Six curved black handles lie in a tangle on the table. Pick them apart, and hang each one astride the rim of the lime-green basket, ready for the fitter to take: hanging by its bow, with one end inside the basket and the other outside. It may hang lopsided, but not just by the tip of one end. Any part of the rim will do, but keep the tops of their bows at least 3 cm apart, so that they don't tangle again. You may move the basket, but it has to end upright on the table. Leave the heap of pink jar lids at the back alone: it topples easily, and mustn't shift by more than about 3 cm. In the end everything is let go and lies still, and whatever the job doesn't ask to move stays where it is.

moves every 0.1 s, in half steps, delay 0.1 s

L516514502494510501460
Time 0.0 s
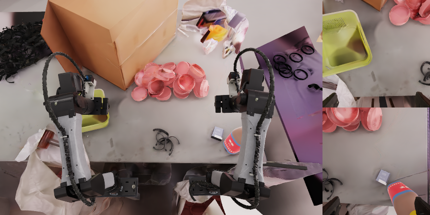C561 R563667344496588548600502504093 L428668343501588548600500498084

L534528506488520503460
L563552511478536501460
L583572515470546503468
L601590516461558504477
L611598515459564503493
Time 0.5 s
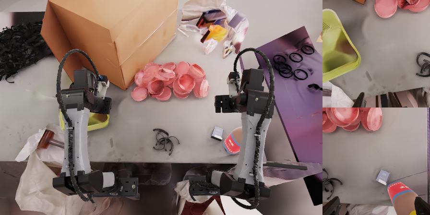C561 R563667344496588548600502504093 L440677347510593535597499475022

L615602511455568503500
L616602507455570503500
L616600503453570503500
L617592501456570501500
L615584501456570501500
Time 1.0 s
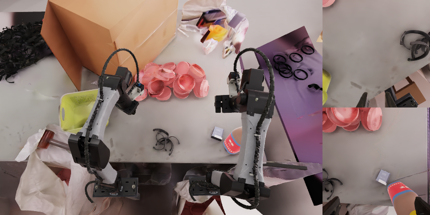C561 R563667344496588548600502504093 L464700351514599500576489436022

L609584496454568501500
L601584497458562501500
L591584498462558502500
L562576489468544500500
L538568480474534501500
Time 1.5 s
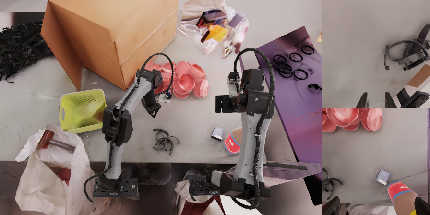C561 R563667344496588548600502504093 L485720357506597475546475415022

L510548465478518501500
L502530464482508502500
L500518468486502502500
L501508474488500501500
L504502478490500501500
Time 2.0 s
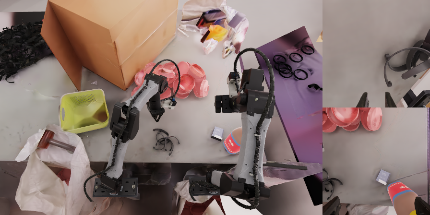C561 R563667344496588548600502504093 L486727354503595469541470414022

L503500476490500501500
L503500476490500501500
L503500476490500501500
L502496480490500501500
L500496482492500501500
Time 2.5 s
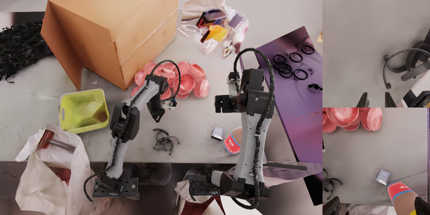C561 R563667344496588548600502504093 L486728353503594467540469414022

L497496488494500501500
L499498492
L498500496
hold
hold
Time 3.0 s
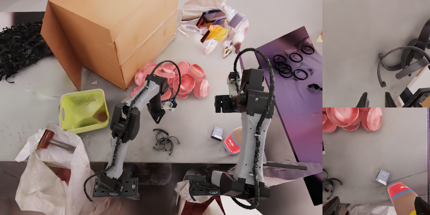C561 R563667344496588548600502504093 L486727351502594465541467415022

hold
L510504499491500473500
L521506496482500446500
L512514503479494437500
L496518520483488440500
L498530520494490461500
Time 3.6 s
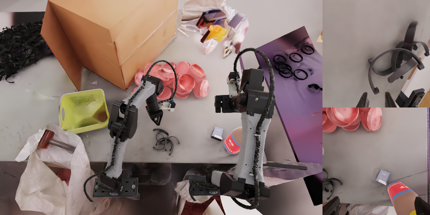C561 R563667344496588548600502504093 L485729350527585454534447422022

L507544511502494480500
L519550496505498491500
L527550491507500495500
L525540493507500495500
L521528496507500495500
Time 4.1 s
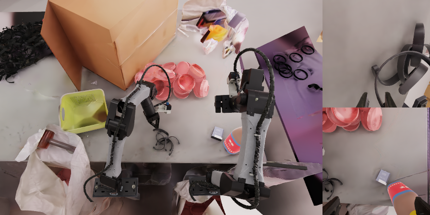C561 R563667344496588548600502504093 L487738346530582451533444424022

L514516502507498495500
L509508505506498497500
L509500507504498496500
L509496507504498496500
L507496507504498496495
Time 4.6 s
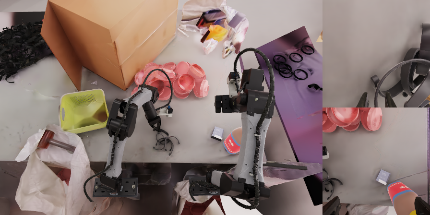C561 R563667344496588548600502504093 L487741344530582451532443424022

L505496509504498496495
L505496509504498496494
L505496509504498496494
L505496509504498496495
L505496507504498496495
